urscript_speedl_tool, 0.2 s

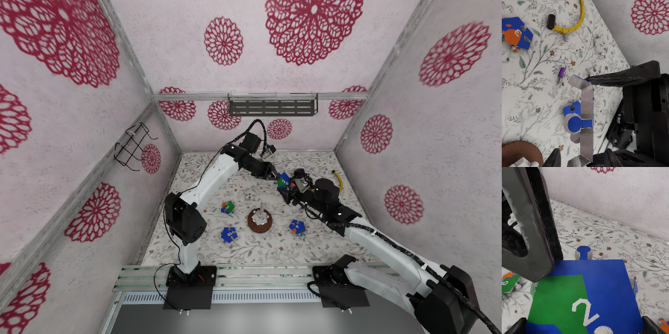R 152 564 368, -61 33 72, 77 3 64, 80. L 102 532 383, 78 63 -4, 50 -65 -57, 33. Camera 799, 0 77 64, 100 0 0

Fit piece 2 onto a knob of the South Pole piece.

speedl(in_tool([0.000, 0.000, 0.000, 0.00, 0.00, 0.00]), a=5) # right
rq_move(149) # right
speedl(in_tool([0.003, 0.003, 0.024, 0.00, 0.00, 0.00]), a=5) # left
rq_move(169) # left
